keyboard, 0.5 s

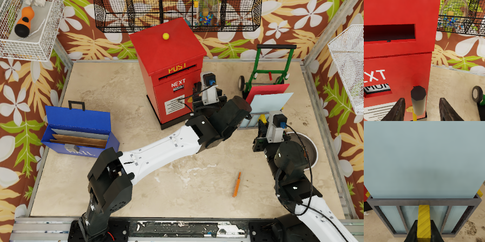R 253 663 325, -8 24 97, 100 0 9, 12. L 53 600 416, -24 24 94, 97 0 25, 45. Camera 855, -1 89 45, 100 2 0

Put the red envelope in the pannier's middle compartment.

R> a53 r1 s30 k3 q10 j10 x12 L> d5 r32 s66 k8 e17 l1
